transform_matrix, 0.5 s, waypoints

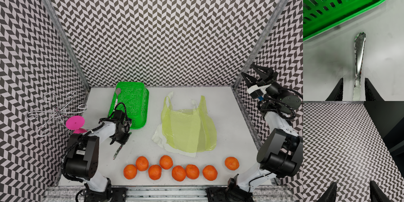R 401 -343 457, 62 73 30, -15 -26 95, 50. L 287 251 27, 15 -5 -99, -44 -90 -2, 35. Camera -120 67 903, 63 1 -78, 0 -100 -1
right matrix: -0.769 -0.152 0.621 0.401 0.637 -0.261 0.725 -0.343 0.052 0.953 0.298 0.457; gripper: 0.050
left matrix: 0.885 -0.441 0.147 0.287 -0.439 -0.897 -0.047 0.251 0.153 -0.023 -0.988 0.027; gripper: 0.035

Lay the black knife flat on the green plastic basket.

right matrix: -0.770 -0.153 0.620 0.401 0.636 -0.260 0.726 -0.343 0.050 0.953 0.297 0.457
left matrix: 0.886 -0.447 0.119 0.278 -0.444 -0.894 -0.057 0.249 0.132 -0.003 -0.991 0.011
